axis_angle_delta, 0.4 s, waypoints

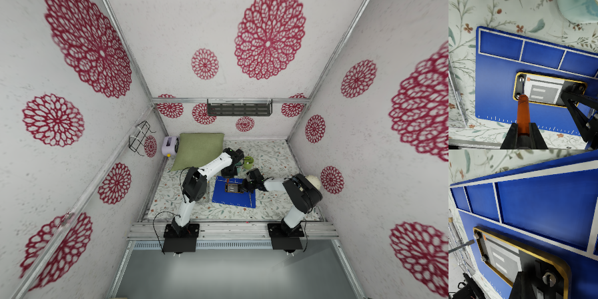R 262 -57 17, 15 67 -73, -19 -71 -68, 0. L 289 28 118, -2 3 -100, 5 -100 -3, 14. Camera -127 64 887, 66 -1 -75, -1 -100 1

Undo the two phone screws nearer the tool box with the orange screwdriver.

right position: 0.0 0.0 0.0
left position: 0.1 0.3 0.1; rotation: -0.74 -0.20 0.64 1.0; gripper: 0.0
